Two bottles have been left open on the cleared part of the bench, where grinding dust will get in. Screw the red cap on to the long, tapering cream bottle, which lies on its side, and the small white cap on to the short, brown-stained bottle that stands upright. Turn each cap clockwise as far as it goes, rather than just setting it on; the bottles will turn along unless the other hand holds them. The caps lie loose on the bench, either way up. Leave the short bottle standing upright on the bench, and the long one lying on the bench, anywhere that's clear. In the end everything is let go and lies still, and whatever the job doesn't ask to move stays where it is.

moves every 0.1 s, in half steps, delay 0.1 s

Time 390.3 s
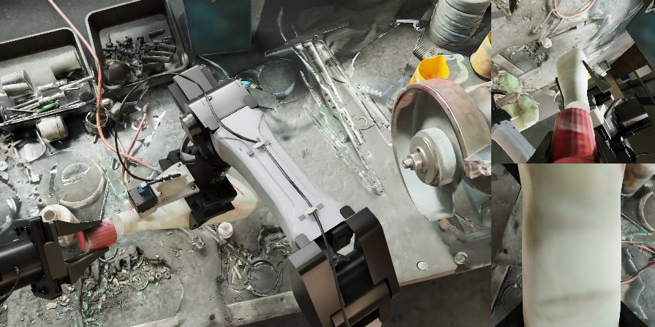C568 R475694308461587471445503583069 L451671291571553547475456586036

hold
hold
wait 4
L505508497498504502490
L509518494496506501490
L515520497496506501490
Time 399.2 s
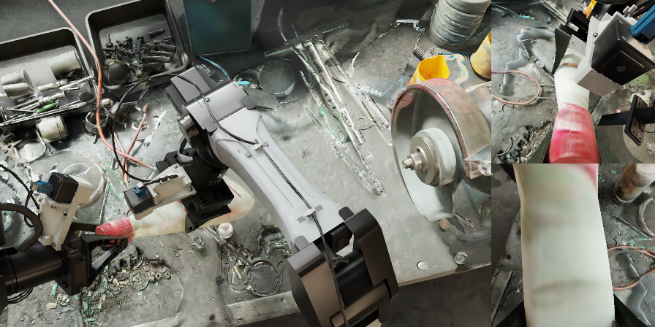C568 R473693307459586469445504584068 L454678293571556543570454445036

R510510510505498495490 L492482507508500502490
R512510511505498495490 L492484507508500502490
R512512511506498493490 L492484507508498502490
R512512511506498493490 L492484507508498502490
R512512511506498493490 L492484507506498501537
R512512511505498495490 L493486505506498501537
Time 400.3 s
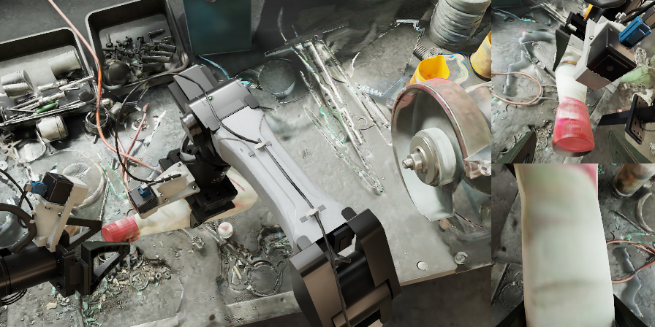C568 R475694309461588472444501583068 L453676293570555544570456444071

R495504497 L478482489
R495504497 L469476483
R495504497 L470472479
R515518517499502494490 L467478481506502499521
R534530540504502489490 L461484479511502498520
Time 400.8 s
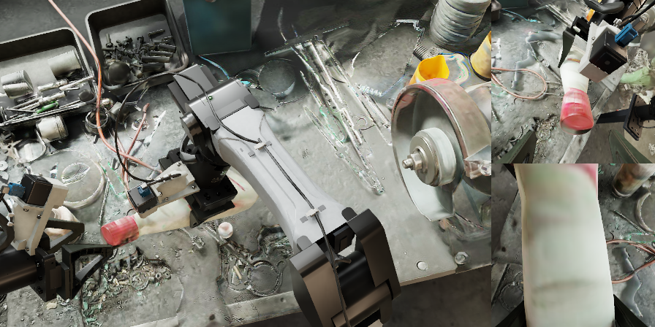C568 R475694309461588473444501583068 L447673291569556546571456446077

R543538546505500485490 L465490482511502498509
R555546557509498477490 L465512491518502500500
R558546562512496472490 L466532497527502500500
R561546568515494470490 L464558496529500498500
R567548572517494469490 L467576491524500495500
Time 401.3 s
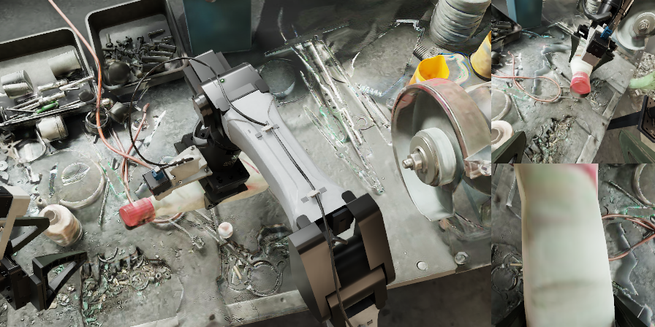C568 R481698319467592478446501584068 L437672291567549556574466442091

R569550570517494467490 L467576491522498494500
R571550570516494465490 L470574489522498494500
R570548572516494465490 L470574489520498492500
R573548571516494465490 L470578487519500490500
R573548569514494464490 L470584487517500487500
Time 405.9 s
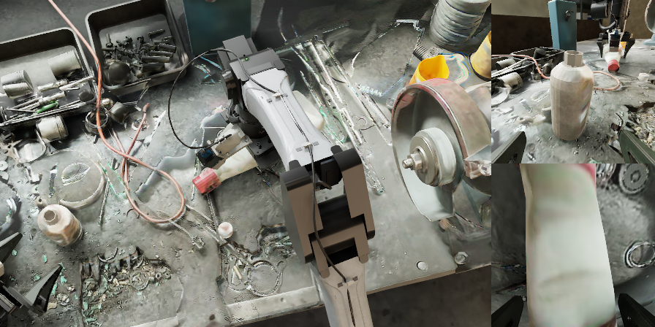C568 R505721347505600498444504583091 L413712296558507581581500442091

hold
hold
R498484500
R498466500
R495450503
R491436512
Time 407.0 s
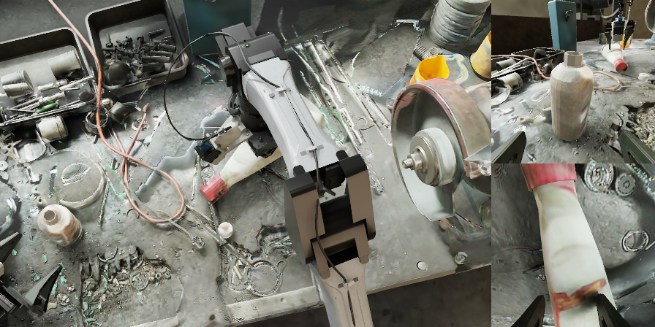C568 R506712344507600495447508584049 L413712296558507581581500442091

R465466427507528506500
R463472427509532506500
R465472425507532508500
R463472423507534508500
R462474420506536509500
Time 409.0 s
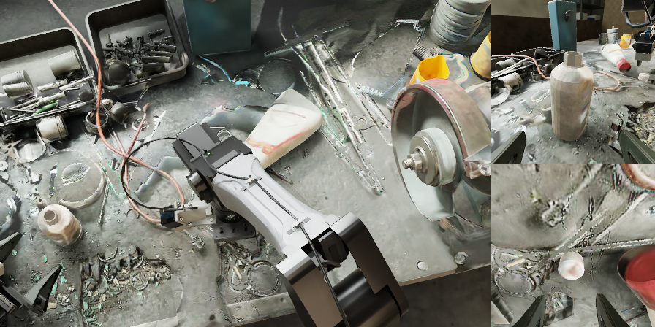C568 R496718309505600497487504599049 L413712296558507581581500442091

R483484494503502507500
R483484494503500507500
R483484494503500507500
R487484495503500507500
R490484498503502507500
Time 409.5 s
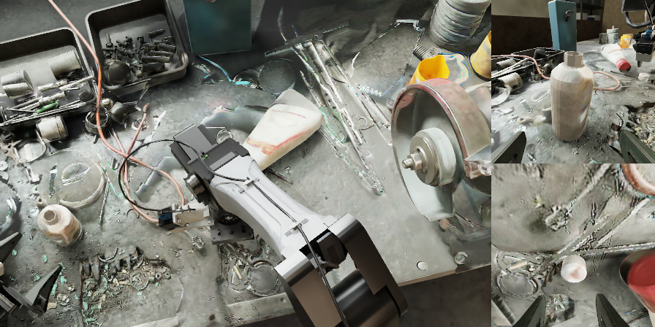C568 R494718308505600497487504599049 L413712296558507581581500442091

R494488501
R498496500
hold
hold
hold
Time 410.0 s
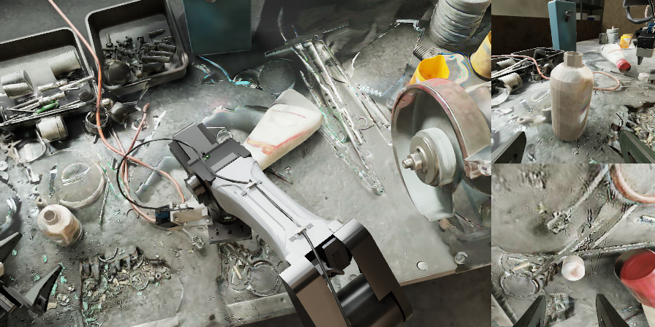C568 R493717308502600498488502599049 L413711296558507581581500442091

hold
R492510500504500501500 L500510510500504500500
R483518503507500504500 L500522518502508502500
R486526499 L504524528502512502500
R497532497 L514530530500512502500
R504536499 L523524527502512502500
R506542499 L527520528500512502500
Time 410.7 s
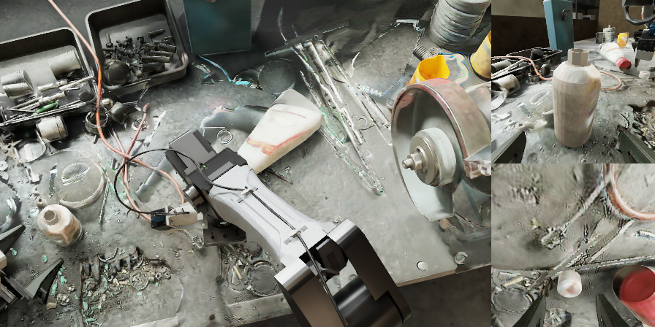C568 R490720309498600502487497599049 L414713300562506578578502438091

R507536497497500495500 L527518528500510502500
R509528496495500493500 L521516527500508502500
R509524496495500493500 L515518524
R507524497495500493500 L508520518
R507524497495500493500 L506520518498500500500
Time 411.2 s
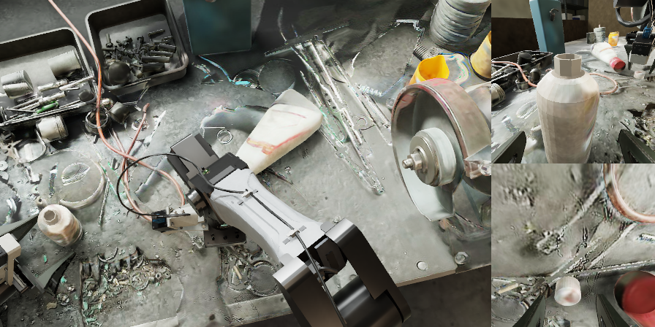C568 R490722309497600504488496599049 L419713304568506573573504432091

R507524497495500493500 L506520520
R507520497495500493500 L510518522498500502500
R504512499 L510518522
R503504503 L506516520498500502500
L501514516
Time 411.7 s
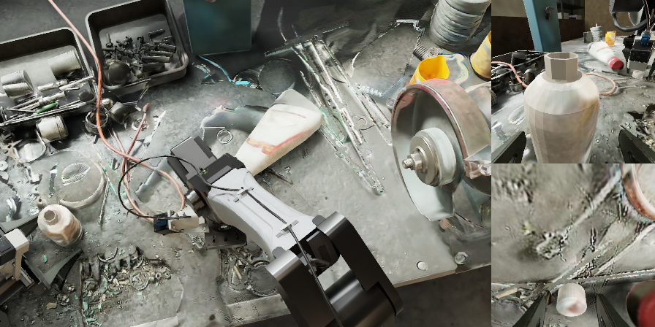C568 R491725308500600501487499599049 L422714306570507571571504429091

L497514514
L497514512
R499498504 L498514510
R497496503 L498516508
R497496503 L499512506
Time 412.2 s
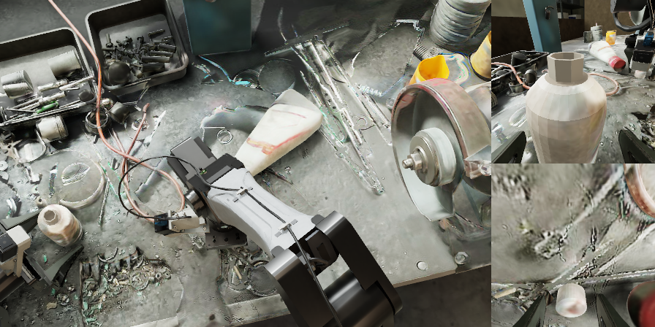C568 R491725308501600501487499599049 L421715307570507571571504430091

R497496503 L499506504
R497496503
R497496503
R497496503
hold
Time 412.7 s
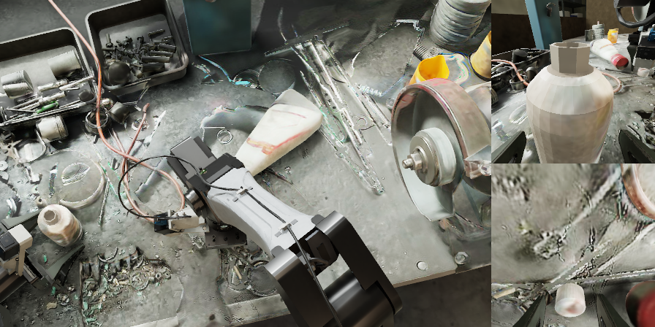C568 R491725308501600502487498599049 L421716307569507572572504430091

hold
hold
hold
R500500500500500502460 L500500500500500498460
R500500500500500502460 L500500500500500498460
R500500500500500500473 L500500498498500498460
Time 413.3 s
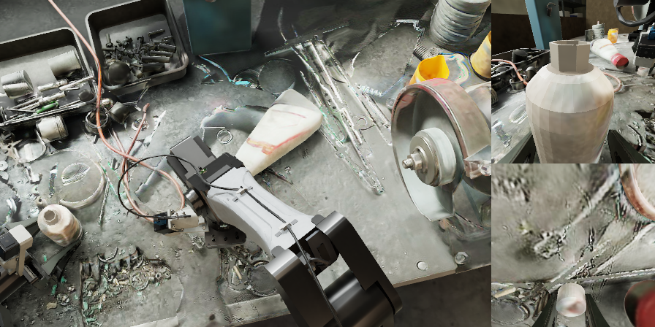C568 R491725308501600501487499599026 L421716308569507572572505430062

R500500500500500500476 L500498498498500498460
R500500500500500500476 L500498498498500498460
R500500500500500500476 L500498498498500498460
L500498498498500500460
L512478503
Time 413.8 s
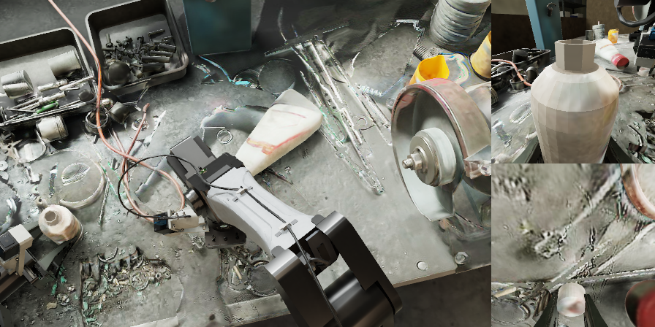C568 R491725308501600501487499599025 L421716308569507572572504430052

L521456507
R500480500 L547458518500504502490
R500462500 L564462528505506505490
R497446503 L573476534503506505490
R496428509505496505490 L572480536503502505490
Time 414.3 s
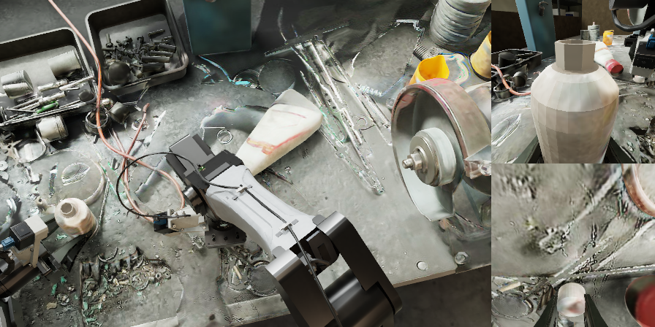C568 R491723308502600499487501599025 L430714310573509568568500427052

R495414513507492508490 L570478537505500505490
R494402517509488508490 L567476541507500506490
R494396519508484510490 L569472539509500506490
R498396518508484510490 L570472535511498504490
R500398518508484510490 L573474532510498502490
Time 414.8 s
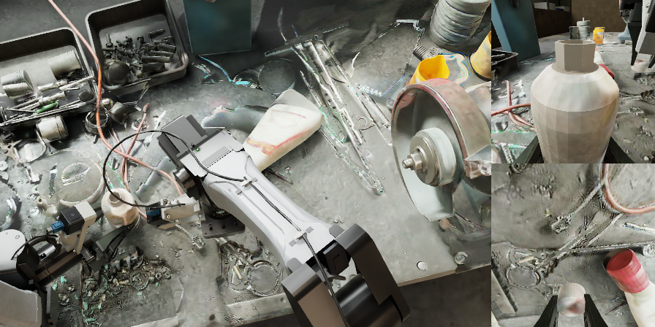C568 R491707309502600499481501598025 L450715314577513563564499423052

R500396518508482510490 L573472530510498502490
R501396516508482510490 L572474526508498500490
R501398516506482509490 L573476524510498500490
R501408515506484509490 L574474518511498498490
R499422514504484509490 L574476516509498498490
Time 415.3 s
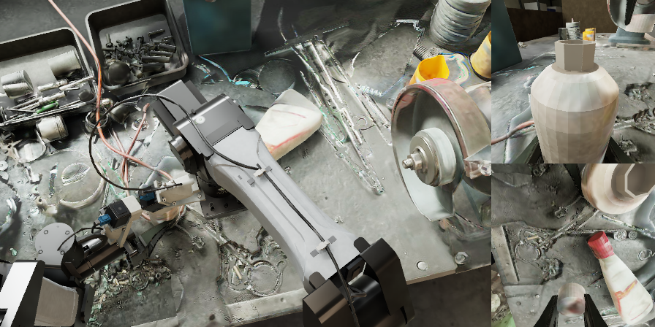C568 R491690312501600501473499596025 L467713316579512560560500420052

R500440510500486508490 L571480513507498497490
R500464508499488506490 L546480516507496497490
R501494506497492503490 L536480514509494498490
R500514500496494501490 L530478515509494498490
R502518500 L534478511509496498490
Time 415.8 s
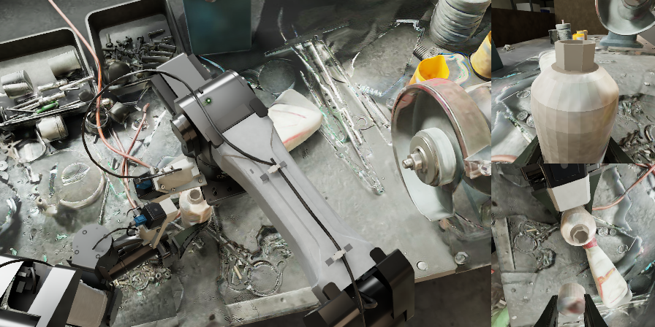C568 R491679314497600505466495594025 L480713315581511558558499419052

R503520497494498501490 L530478511509496498490
R503522497494498501490 L524478511509496498490
R505524495492500500490 L519478514511496498490
R505522495492500500490 L517478516511496498490
R505522495494500499490 L515476516511496498490
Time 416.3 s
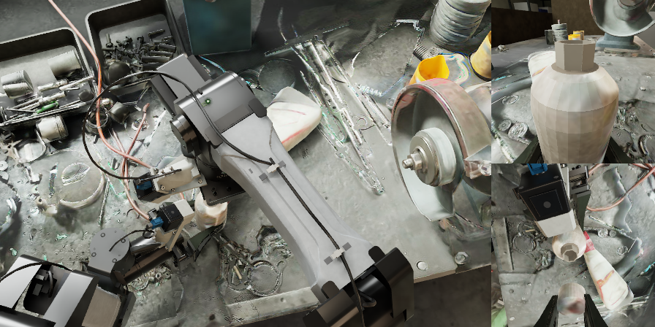C568 R490680314497600505465495594025 L486712313582511557557498418052

R505522495494500499490 L516476514511496498490
R505522495494500499490 L516476514511498498490
R505518495 L511476515511498498490
R505518495494500499490 L505476515511496498490
R506516493 L503478515511496498490
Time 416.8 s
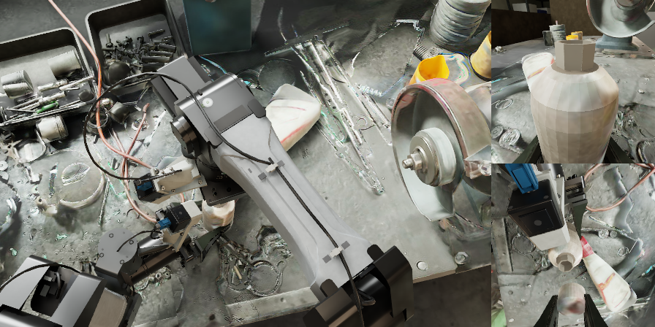C568 R490681314497600504465495594025 L489712313582511556557499418052

R506516493 L501478515511496498490
R505516495 L501478515511496498490
R505514495 L501478515511498498490
R505510497 L501482513509498498490
R503506497 L500488508506498499490
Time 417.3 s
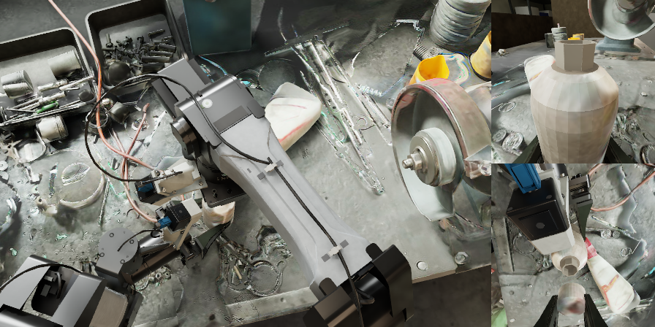C568 R491682314497600503465496594025 L489711314581509558558500418052

R502504498 L501494504
hold
hold
hold
hold
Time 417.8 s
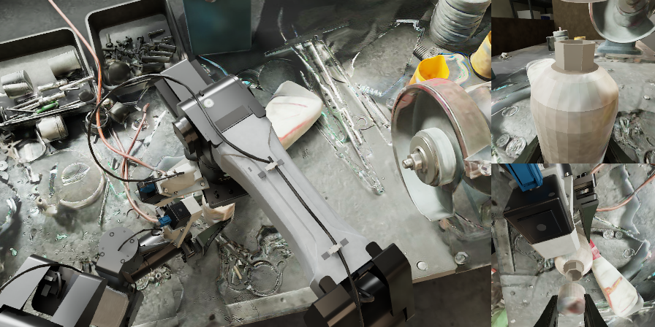C568 R491683313497600502465497594025 L489710315581508558558501419052

hold
R496504501500500502490
R491508502
R492512500
R496514499
R497520497
R497522497
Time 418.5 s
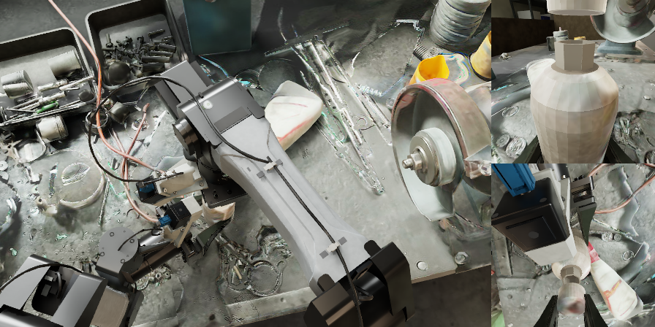C568 R490685314496600502465497594025 L489709315581508558558501419052

R497524497
R497522497
R498520498
R500516498
R500516498
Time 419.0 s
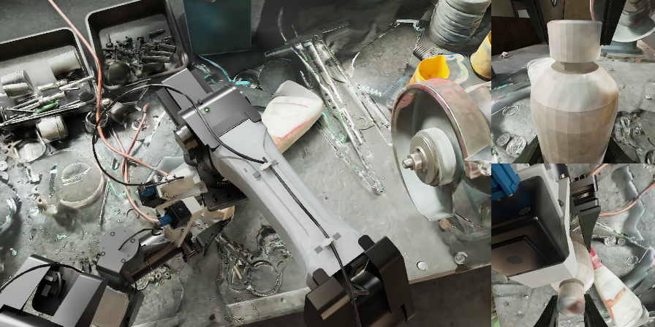C568 R490690314495600501465497594025 L489710315580509559559501419052

R501520496 L500494498
R501520494 L500490498
R501516494 L500486498
R502514492 L501486496
R502514492494526499490 L501486496
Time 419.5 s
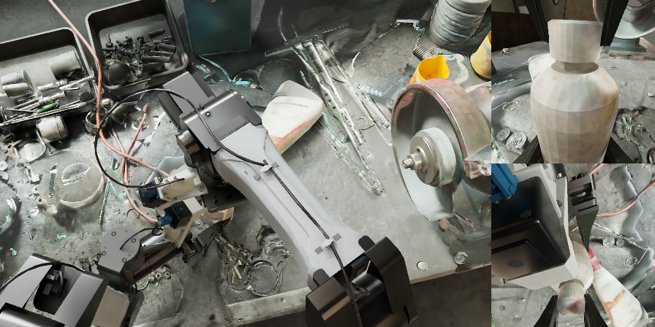C568 R489691315495600503465496594025 L488712316580510560560500420052

R502514492494554499490 L501486496
R501514494492578500490 L503486497
R501514494490590500490 L503488497
R501514494490596500490 L501488496
R501514494490600500490 L501488496
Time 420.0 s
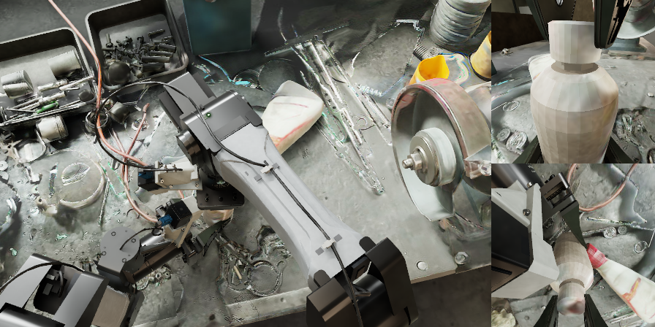C568 R490691314494600503498497600025 L488711316580510560560500420052

R503514495490602500490 L502490498
R503514495490602498490 L502490498
R503514495490602498490 L502490498
R503516495490602498490 L502490498
R505516497490602498490 L502492498
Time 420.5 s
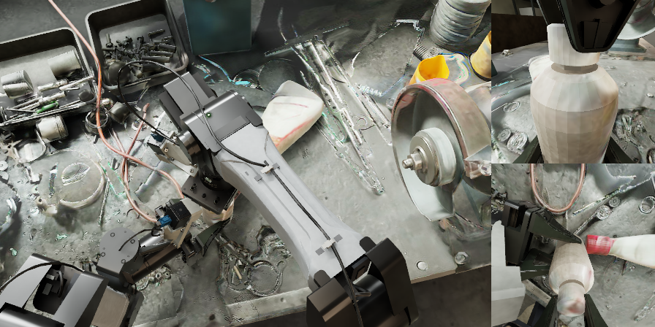C568 R489691313493600502554502584025 L488711315580509560560501420052

R505514497490600498490 L502494498
R505514497492600498490 L502494500
R502512498492600498490 L502496500
R504512499492602498490
R502512498492602498490
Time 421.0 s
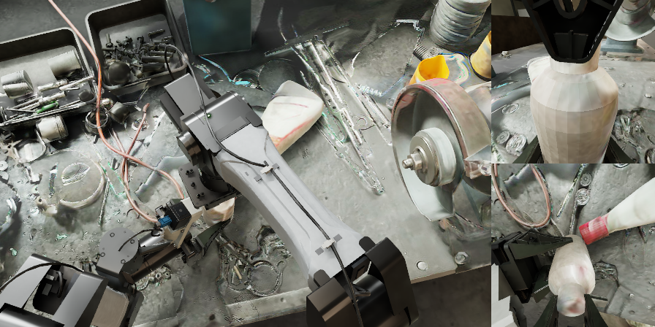C568 R489692312493600502592506539025 L489711315580509559559501419052

R502512498492602498490
R502512498492602498490
R502512500492602498490
R502512500492602498490 L500496502
R502510500492602498490 L500496502
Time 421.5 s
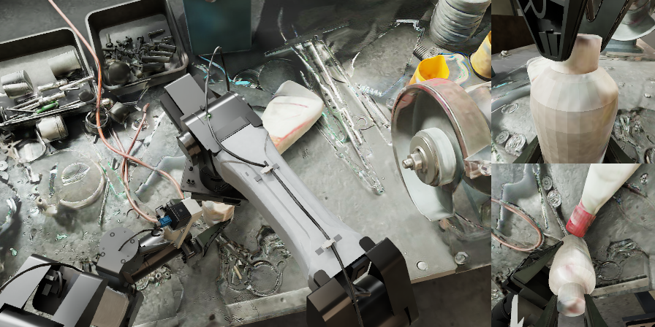C568 R489692312492600502598508481025 L489711315581509559559501419052

R500510500492602498490 L500496502
R500510500492604498490 L500496502
R500510500492606498490 L500496502
R500510502492606498490 L500496502
R500500500500500500490 L494496511500492500490
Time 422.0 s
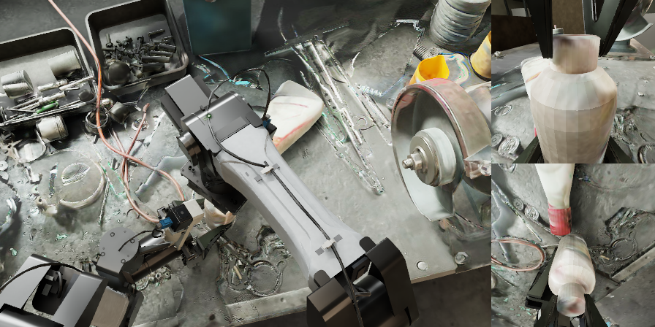C568 R489692311494600500577505436025 L490711313583509555555500417052

R500500500500500500490 L491498514502490500490
R500498500500494500490 L491496514502490500490
L494500511500494500490
L494500509
L494500507
R500498498 L494500507
R500492498 L494500507
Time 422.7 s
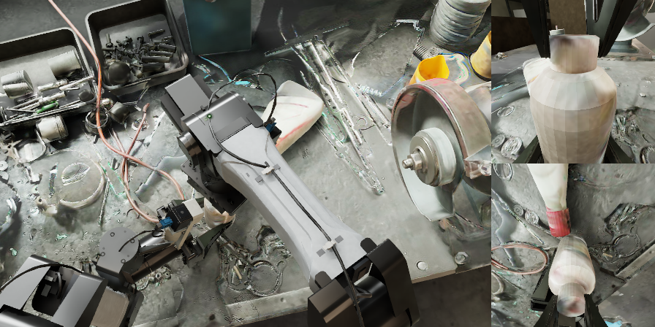C568 R489691311494600502574506433025 L489710314582509557557502418052

R500488498 L497500505
R502486498 L497504503
R503488497 L497508503
R503486497 L498510502
R502484498 L500512502
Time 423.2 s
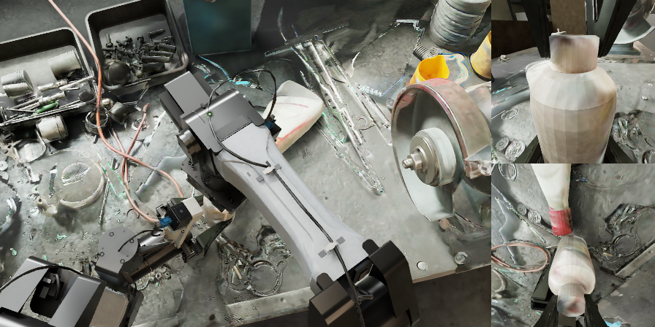C568 R489690311493600502574506433025 L489708315582507557557503418052

R502480498 L500514500
R500480498 L500516500
R500480498 L498520498494500501490
R498482498 L497522497493498503490
R498484498 L497524497493498503490
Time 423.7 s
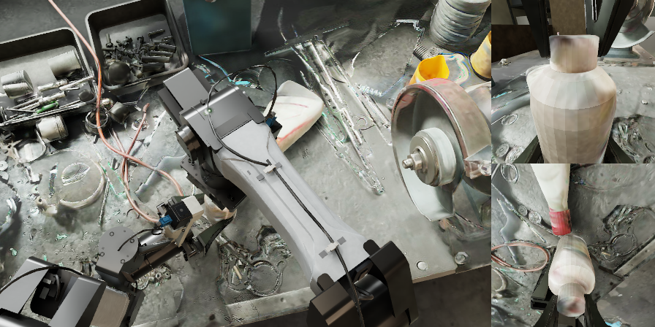C568 R489688311494600502574505433025 L490707315582505557557503418052

R498486498 L497524497493498503490
R498486498 L497524497493498503490
R498486498 L497522497493498503490
R498486498 L497522497493498503490
R498486498 L497522497495498503490
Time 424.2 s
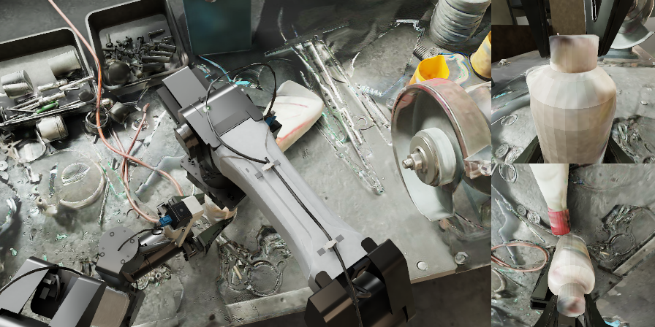C568 R489688311495600501574504433025 L490706315582505557557503418052

R498488498 L496522499495498503490
R500500500500500500490 L494522499493498503490
R500500500 L494524499493498503490
L494524499493498503490
L494524499493498503490
L494514499493498503490
L494504499493498503490
R500500500500500500524 L494504499495498503490
R500500500500500500524 L496500499
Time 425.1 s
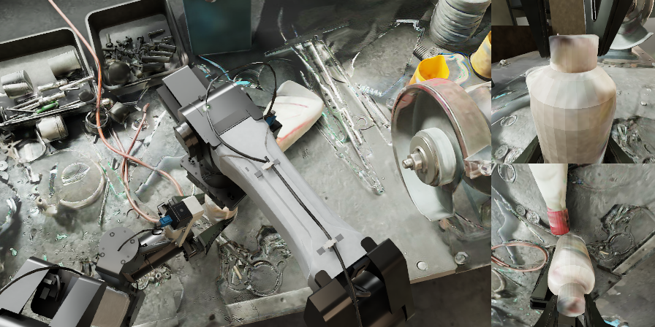C568 R490687311495600500574504433027 L490706315582505557557503418052

R500498500502500500519 L496498499
R500502508 L501480494504504499490
R503502507 L506480489504508499490
R503502507 L506480489506508499490
R505480505 L506480489506508499490
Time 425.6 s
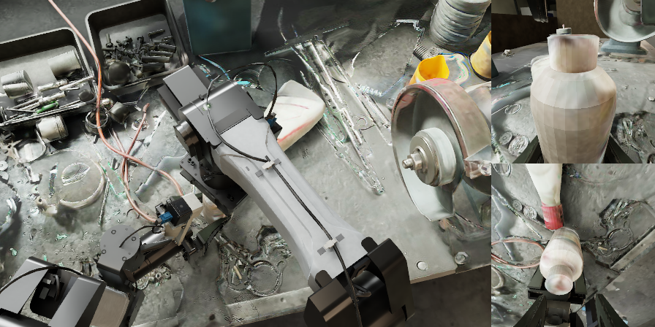C568 R489687310494600498574503433047 L489710316579510560561500420052

R507458504 L506480489506506499490
R505438505 L506480491505506497490
R504436509 L506478493507506497490
R502466509 L477480503506504499490
R500498510 L445488511
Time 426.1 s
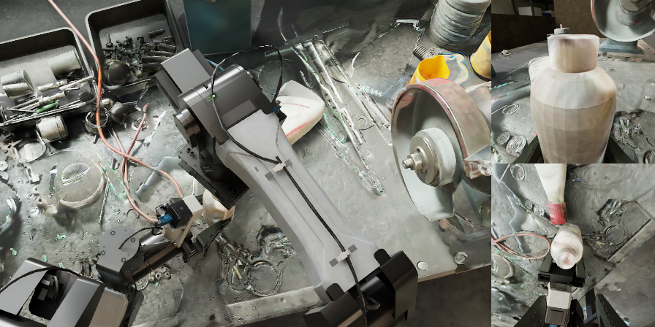C568 R490675310492600501574507433047 L489709315580509559559500419052

R503518507495500493500 L421498518504498501490
R503520507493500492500 L443504508
R505518505495500493500 L449506501502502502490
R503516507495500493500 L443506498
R503514505497500495500 L429508499502502502490
